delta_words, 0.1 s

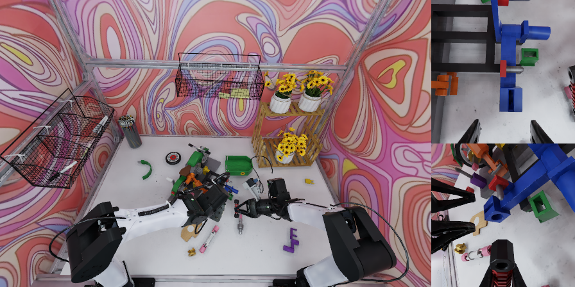R 112 748 352, -87 47 13, 46 72 52, 15. L 17 731 360, 27 81 53, 89 0 -46, 46. Camera 818, 2 72 70, 100 -2 0

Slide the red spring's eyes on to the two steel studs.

R left 6 up 20 away 19 tipaway 1 cw 4 tipleft 11 close 15 L right 7 up 5 away 2 tipaway 1 open 2
